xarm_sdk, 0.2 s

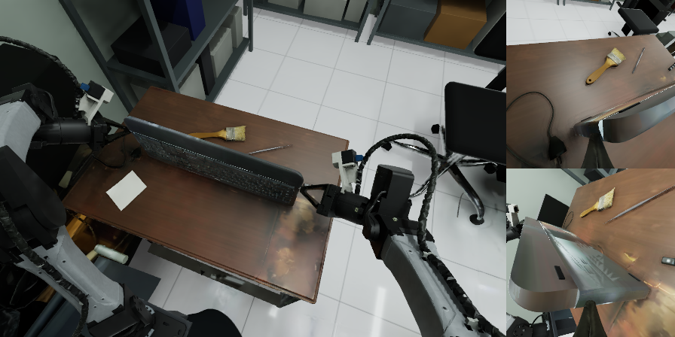R 384 -20 136, 22 88 -43, 42 -48 -77, 0. L 376 455 143, 65 -49 -58, -38 -87 31, 0. Camera 108 1 705, 44 17 -88, 36 -93 0
right.set_servo_cartesian([383.9, -20.5, 135.8, -119.1, -28.4, 0.7])
right.set_gripper_position(0)
left.set_servo_cartesian([376.4, 454.5, 143.3, 152.0, -48.9, -1.7])
left.set_gripper_position(0)

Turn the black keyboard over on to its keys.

right.set_servo_cartesian([356.1, -3.4, 135.0, -118.6, -20.2, 2.6])
right.set_gripper_position(3)
left.set_servo_cartesian([360.0, 420.5, 142.8, 142.8, -40.9, 3.1])
